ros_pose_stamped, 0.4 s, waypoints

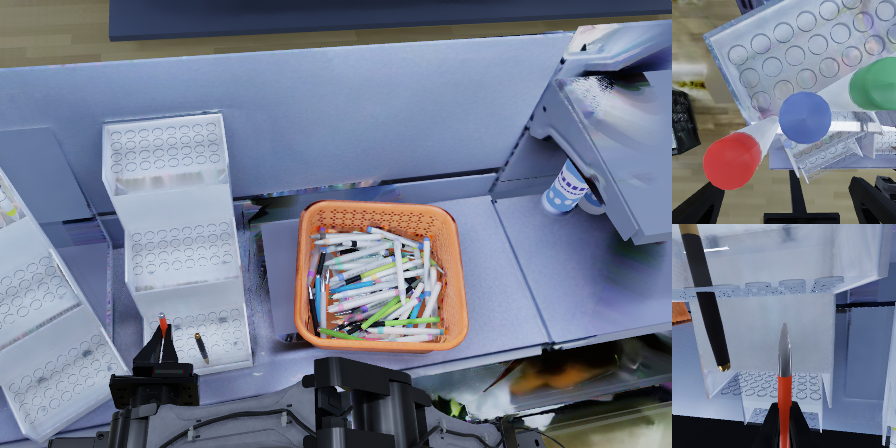R 228 105 141, 96 -14 -23, 15 99 4, 8. L 270 357 302, 43 -1 -90, -1 -100 1, 92. Camera -75 7 893, 49 -18 -85, -20 -97 9
right_pose: {position: {x: 0.2280, y: 0.1050, z: 0.1413}, orientation: {x: 0.074, y: 0.780, z: -0.032, w: 0.621}}
right_gripper: {position: 0.0078}
left_pose: {position: {x: 0.2703, y: 0.3572, z: 0.3019}, orientation: {x: 0.975, y: -0.002, z: 0.222, w: 0.007}}
left_gripper: {position: 0.0920}

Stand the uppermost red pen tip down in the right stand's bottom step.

right_pose: {position: {x: 0.2282, y: 0.1055, z: 0.1435}, orientation: {x: 0.090, y: 0.781, z: -0.017, w: 0.618}}
right_gripper: {position: 0.0000}
left_pose: {position: {x: 0.2701, y: 0.3571, z: 0.3020}, orientation: {x: 0.975, y: -0.002, z: 0.222, w: 0.007}}
